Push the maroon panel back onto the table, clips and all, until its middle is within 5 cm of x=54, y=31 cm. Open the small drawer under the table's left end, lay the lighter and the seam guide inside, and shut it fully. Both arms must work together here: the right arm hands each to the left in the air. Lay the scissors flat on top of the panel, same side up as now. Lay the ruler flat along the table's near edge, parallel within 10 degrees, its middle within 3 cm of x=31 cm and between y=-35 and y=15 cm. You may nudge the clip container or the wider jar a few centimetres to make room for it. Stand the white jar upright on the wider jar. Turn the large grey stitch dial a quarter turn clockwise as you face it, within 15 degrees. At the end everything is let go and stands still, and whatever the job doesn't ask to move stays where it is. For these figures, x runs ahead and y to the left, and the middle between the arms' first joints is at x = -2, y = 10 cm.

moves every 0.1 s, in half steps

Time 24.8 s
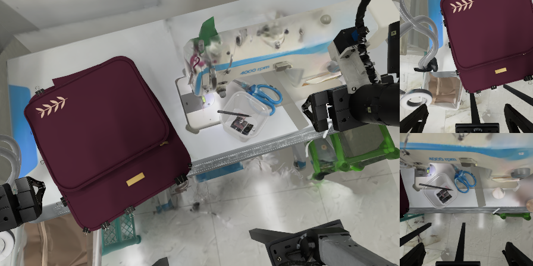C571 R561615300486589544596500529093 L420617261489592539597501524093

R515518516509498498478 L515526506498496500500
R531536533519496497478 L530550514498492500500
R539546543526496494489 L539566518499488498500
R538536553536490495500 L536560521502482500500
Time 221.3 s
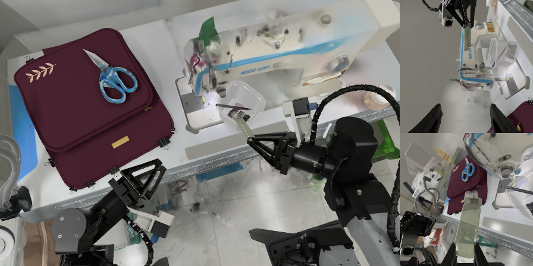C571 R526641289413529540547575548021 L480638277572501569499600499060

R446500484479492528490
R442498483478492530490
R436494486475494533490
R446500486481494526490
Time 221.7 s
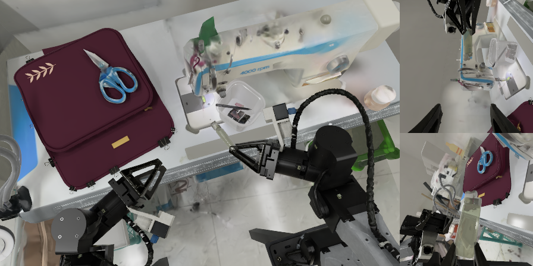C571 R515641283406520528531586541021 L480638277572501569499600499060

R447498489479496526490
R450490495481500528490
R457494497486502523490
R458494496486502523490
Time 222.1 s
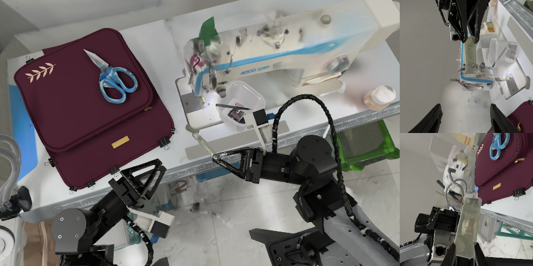C571 R507642280403513520519593533021 L480638277572501569499600499060

R463488501488504522490
R461490498488502522490
R475494502492504516490
R481494503494506515490
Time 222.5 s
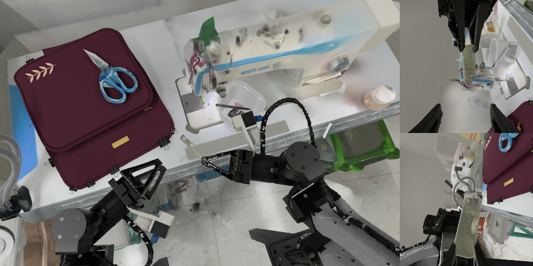C571 R501640278401505516510596526021 L480638277572501569499600499060

R483492502496506516490
R482500499495506513490
R485504500493506511490
R487500503495506511490
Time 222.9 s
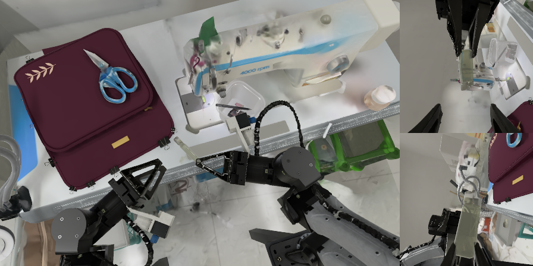C571 R497639277401501514504597523021 L480638277572501569499600499060

R487500503495506511490
R485504502493506511490
R491504502496508507490
R497504505497508505490
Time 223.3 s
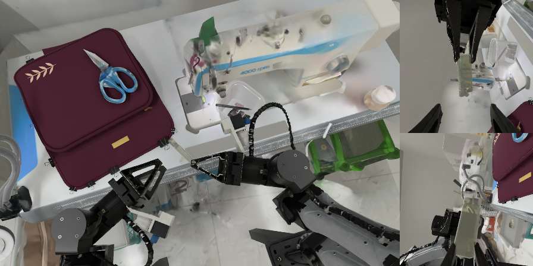C571 R495638276401497513500598521021 L480638277572501569499600499060

R500504506499510504490
R502508507500508502490
R502510507500508502490
R502512507498508501490
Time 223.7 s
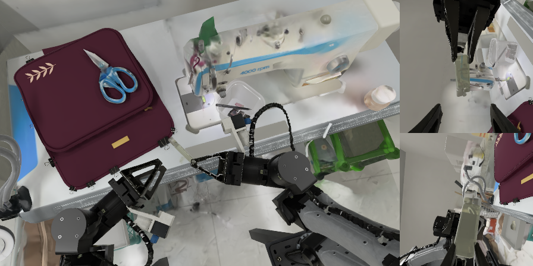C571 R495638276401496514499598521021 L480638277572501569499600499060

R500512506498508500490
R501506504
hold
hold
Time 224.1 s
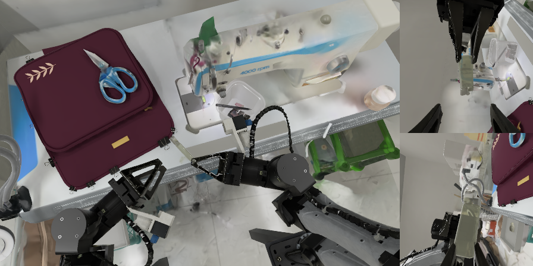C571 R495639277402496518500598520021 L480638277572501569499600499060

hold
hold
hold
L513502514
L525502525
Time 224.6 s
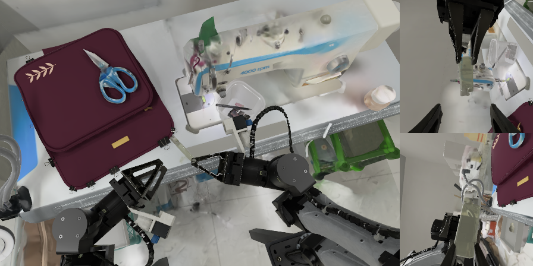C571 R495639277402496518500598520021 L482639277573502568499600498060

L532500535
L528490544
L518480542508494502500
L513480536510494502500
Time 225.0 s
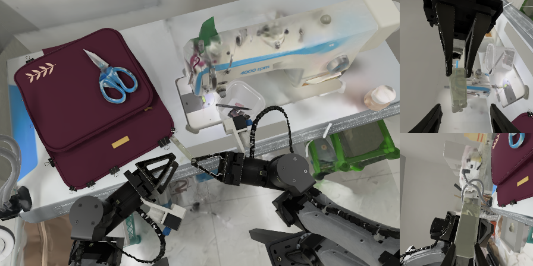C571 R495639277402496518500598520021 L487641280574504567499600495060

L511482532508496502500
L511486530508496502500
L511486530508496500500
L508486525508496500500
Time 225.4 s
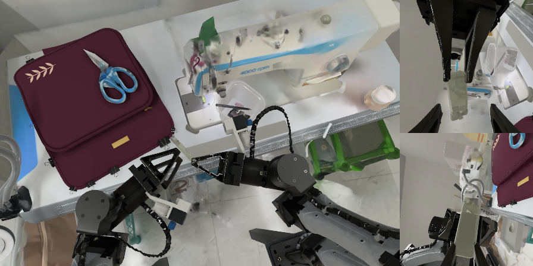C571 R495639277402496518500598520021 L489641283574505568498600495060

L508484525508496500500
L508480525508498500500
L510480525508498500500
L505482522508498500500
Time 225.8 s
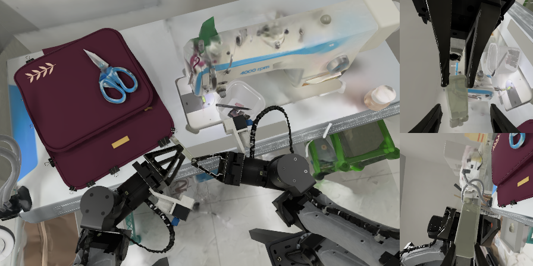C571 R495639277402496518500598520021 L491640285573504568498600496060

L502486517508498500500
L499486514508498500500
L500484515508498500500
L499484512508498500500
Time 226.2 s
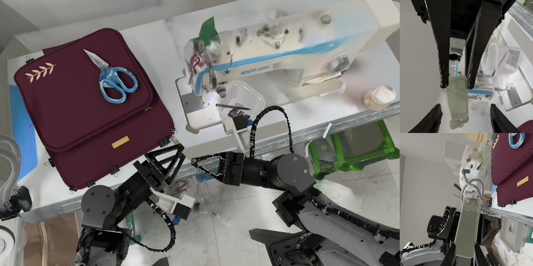C571 R495639277402496518500598520021 L491640285573504568498600496060

L499484512508498500500
L499486510506498500500
L500490508
L501496504
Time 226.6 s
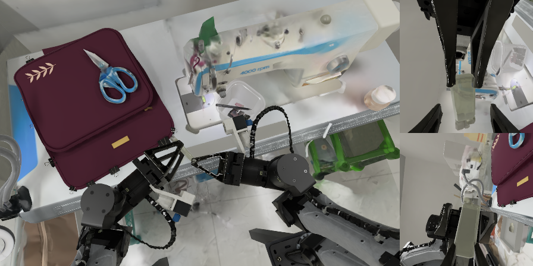C571 R495639277402496518500598520021 L491639287573502569499600498060

hold
hold
hold
hold
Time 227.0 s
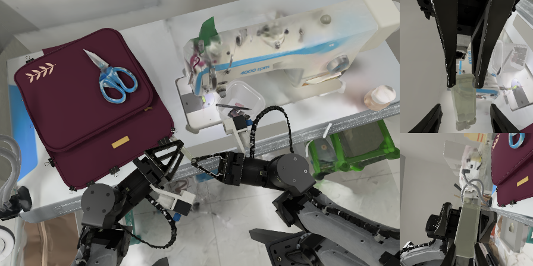C571 R495639277402496518500598520021 L491638287573502569498600499060

L504500501500500502460
L508498502500502502460
L508498502500502502468
L506500501498500501487
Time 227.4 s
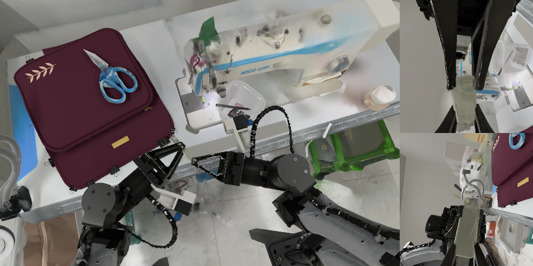C571 R495639277402496518500598521021 L491638287573502569498600500022

L504500499498500500488
L504502499498500500488
L504502499498500501488
L504502499
L504500499
hold
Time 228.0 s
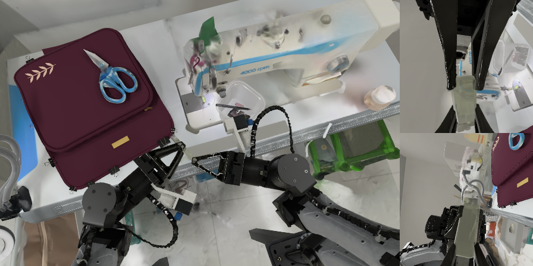C571 R495639277402496519500598520021 L491638287572502569498600500022

hold
hold
hold
hold
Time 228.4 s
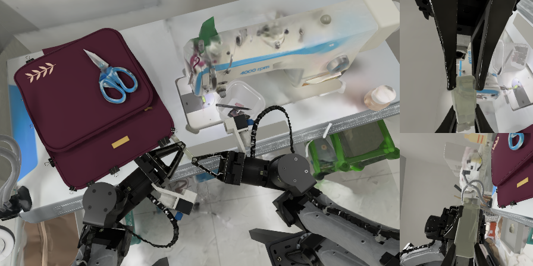C571 R495639277402496519500598520021 L492638287572502569497600499022

hold
hold
hold
hold
R499502498500498500532
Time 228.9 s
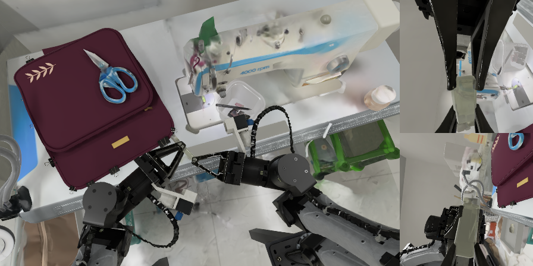C571 R495639277402496519500598520025 L492638287572503569497600499022

R499502498500498500532
R500500500500500500521
R502496507 L488496505
R504494507 L491496504
R504496507 L493496502
R502496507 L493496502
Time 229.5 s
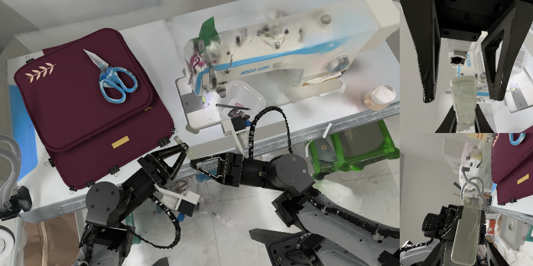C571 R495640276401497516500598520051 L493639287573504568497600498022

R503496505 L495496503
R520496503 L470502486498496500490
R538498504 L447508472492494500490
R546500499 L437514463489492501490
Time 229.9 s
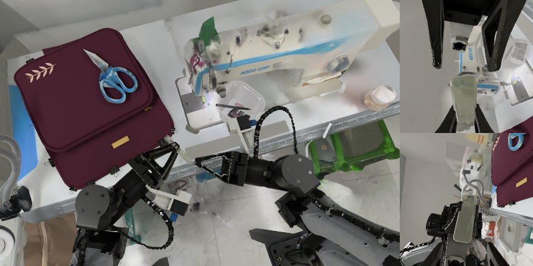C571 R498639277402496519500598522051 L487637286570502572497600499022

R546504499501500494500 L440532466474488506490
R544506497505498489500 L446556478459484506490
R542508498508500485500 L443574481448478510490
R535514499509500482500 L441584481442476510490
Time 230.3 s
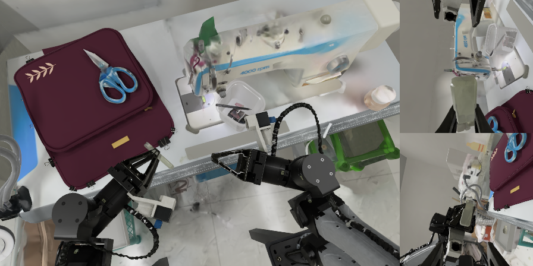C571 R506637279403497523503596527051 L477639283563512577496599487022

R527522499506500477500 L438586474441472512490
R524520502506500477500 L438580468441472512490
R525512508510502476500 L440580454441472512490
R524506512512504476500 L440580444439472511490
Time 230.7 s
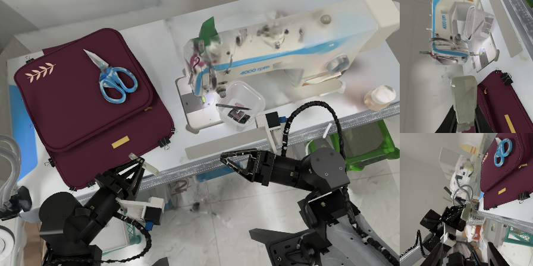C571 R511639280404505526514594532051 L467646279550533580494593465022

R525504515515506475500 L443580430437472511490
R529504518517508473500 L448578421438474509490
R519506513511504480500 L465564435451482506490
R521506514514506479500 L468566430451484506490
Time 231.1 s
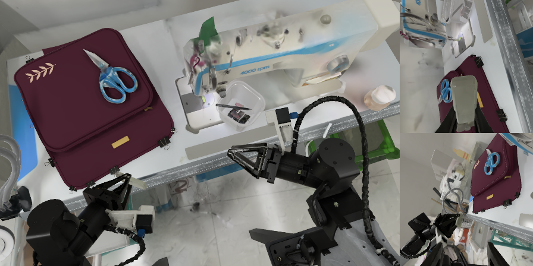C571 R516639283406513532526589538051 L459653271539552576497583444022

R527504515514506477500 L467568426449482508490
R536496520519510472500 L460568420444478509490
R542490521522510470500 L458566415444476509490
R542496513520508468500 L457570417442476508490
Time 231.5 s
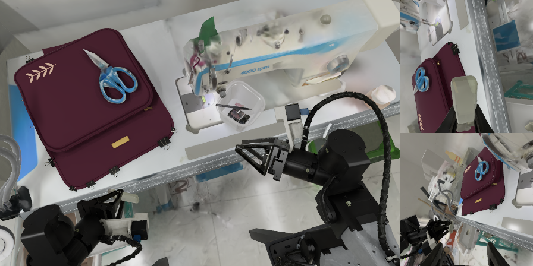C571 R521638286410521539538581545051 L453661262528569567502569428022

R543502509517508465500 L457572419440474508490
R545502501515508465500 L457572425442476508490
R546500497514506462500 L456570431442474508490
R548500491512504462500 L453572434442474508490
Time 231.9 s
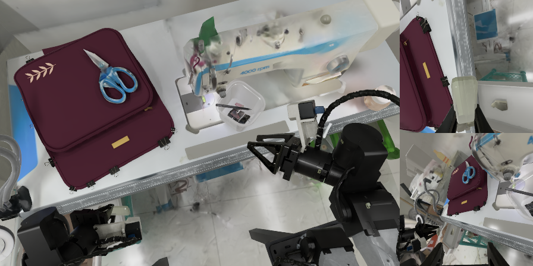C571 R529637288417532546553569549051 L446669254517584552510551414022

R546502489510504461500 L452570436442474508490
R549504488509504463500 L450566436444472509490
R548504489509504463500 L451560434446474509490
R534504490505502472500 L468540447459482508490
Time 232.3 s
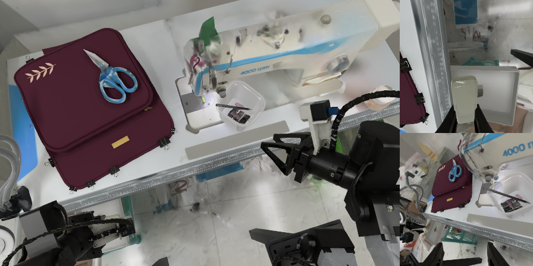C571 R536637288424541551565557550051 L439678248509594533520531407022

R529502491504502474500 L473536446461484507490
R527500492504502476500 L476532447464486505490
R528496495506502477500 L477532445462484505490
R521492497504502483500 L488524451468488502490
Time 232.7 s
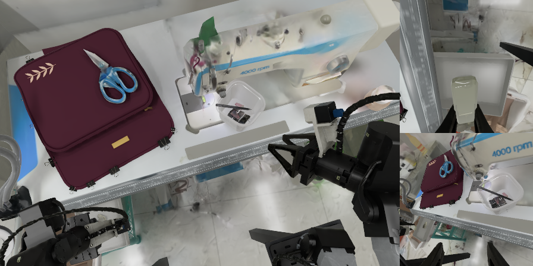C571 R541637287431549554573546551051 L433683244502598519527518405022

R511496497502500490500 L491518454470490503490
R505496495 L493516455473492501490
R503494497 L493518453471492499490
R500492498 L495518453471492499490
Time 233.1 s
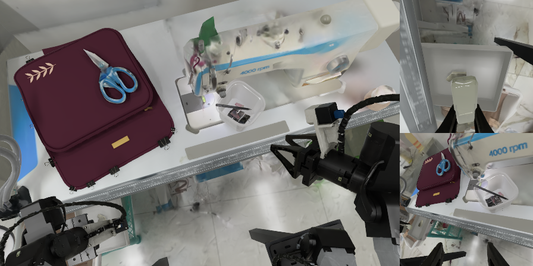C571 R542637287433550554574543552051 L431685242499599513530513405022

R500492498 L497514454473494499490
R500490498 L499514454473494499490
R500492500 L499512454476494498490
R498496500 L503512457476496498490
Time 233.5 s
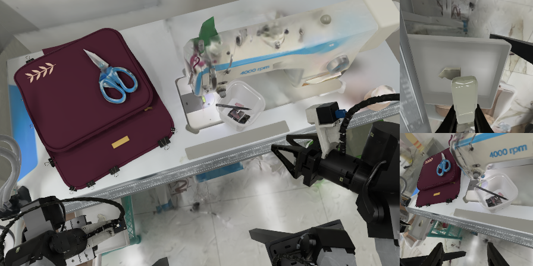C571 R542636287433551554574543552051 L429687239497600506533507406022

L505508462480496497490
L509506465483498496490
L510504468483500496490
L512504468484500496490
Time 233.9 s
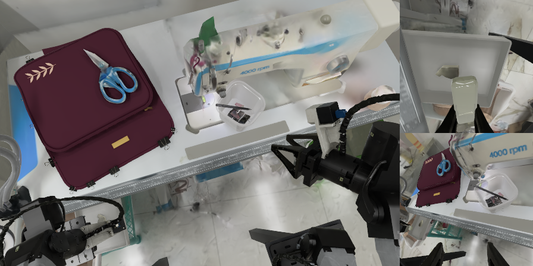C571 R542636287433551554574543552051 L428687239496600505534506406022

L512504468485500494490
L514504469485500494490
L513502472485500494490
L510502478489500495490
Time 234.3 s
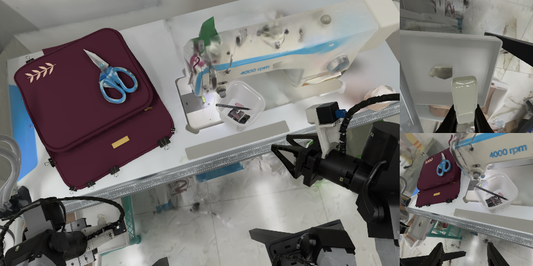C571 R542636287433551554574543552051 L429687236498600500534501406022

L506502485492500498490
L503500495
hold
hold
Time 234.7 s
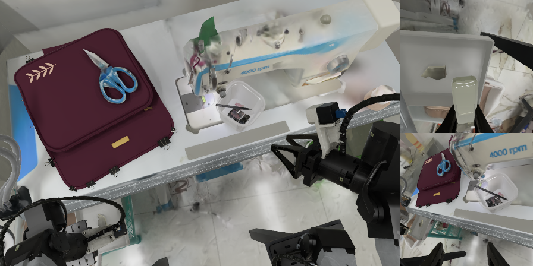C571 R542636287433551554574543552051 L429687234499600498534498406022

hold
hold
L501524504
L504542507
L505546505
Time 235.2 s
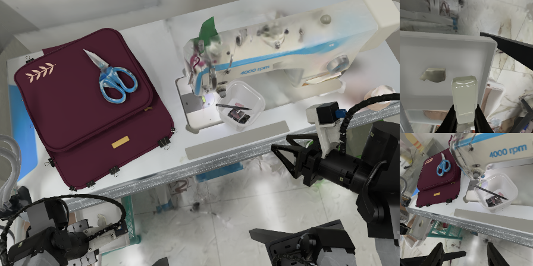C571 R542636287433551554574543551051 L430690234499600496534497406022

L505548505
L501540511
L501540511
L502534509
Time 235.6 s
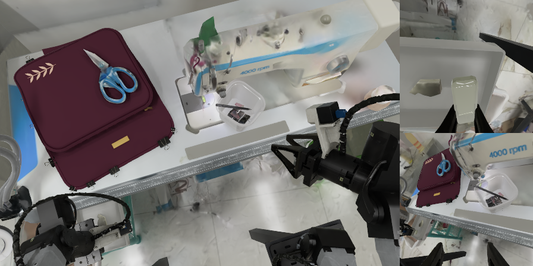C571 R542636287433551554574543551051 L430696235499600496534496406022

L502530507
L502524507
L503522505
L504524501
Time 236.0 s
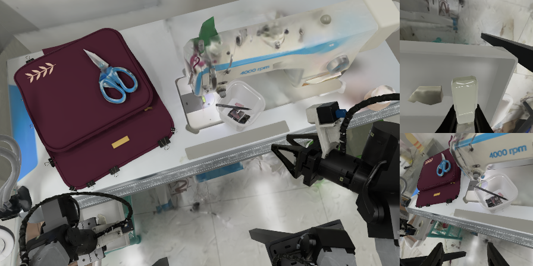C571 R542636287433550555574543552051 L431699236499600497535498406022

L504526499
L504522499
L502516499
L502510500
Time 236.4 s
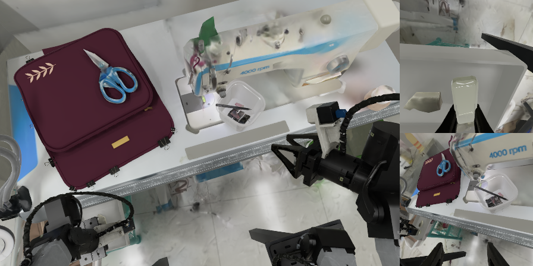C571 R542636287433550555574543552051 L431701236499600497535498406022

L503508497
L503508495
L505508495
L503508495
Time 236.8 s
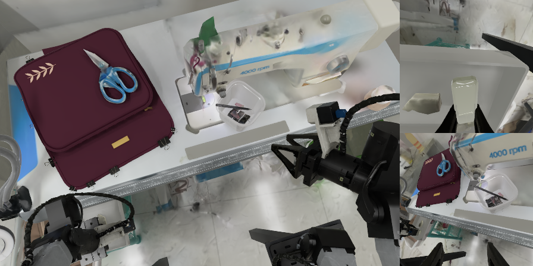C571 R542636287433550555574543552051 L431701236498600498534498406022

L502504499
L500502500
hold
hold
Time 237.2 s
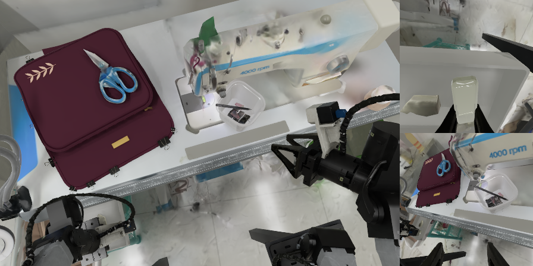C571 R542636287433550555574543552051 L431702236498600498534499406022

hold
hold
L500500498500500500514
L500500498500500500513
L500500498500500500511
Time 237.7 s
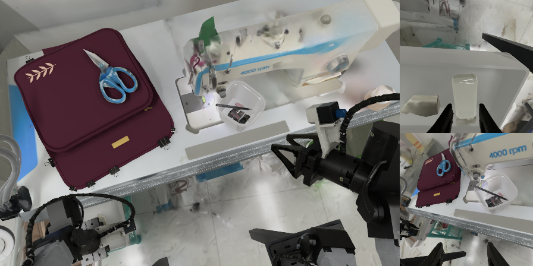C571 R542636287433550555574543552051 L431702236498600498534499406033

hold
hold
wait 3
L500470502
L500442502
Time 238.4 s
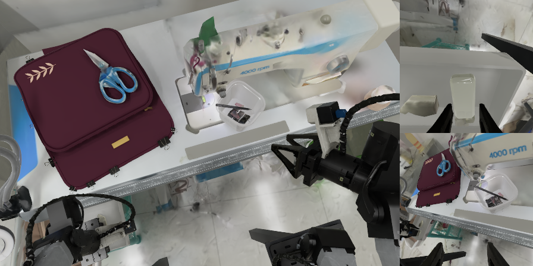C571 R542636287433550555574543552051 L431701236498600498534499406034

L511422490502502500500
L522416479
L537444458497504497500
L539472450493504496500
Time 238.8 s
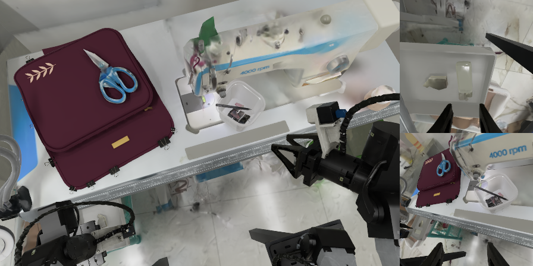C571 R542636287433550555574543552051 L433690235496600504532505405034

L535492453493504496500
L532502456493502496500
L525500467495500497500
L520498476
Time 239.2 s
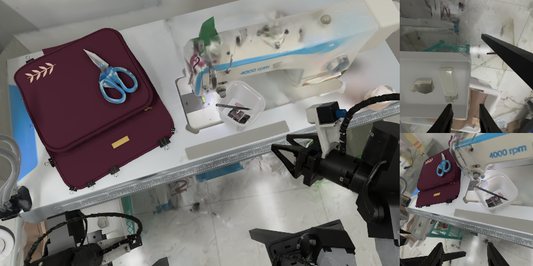C571 R542636287433550555574543552051 L437690230497600502530503405034

L518498480499500498500
L518500480
L518500480
L515498483
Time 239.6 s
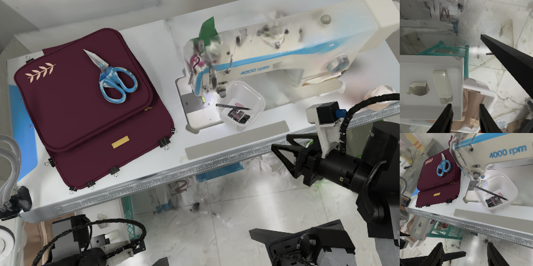C571 R542636287433550555574543552051 L440690227497600502529503404034

L509498488
L506498491
L504500493
L503500495
L505500495
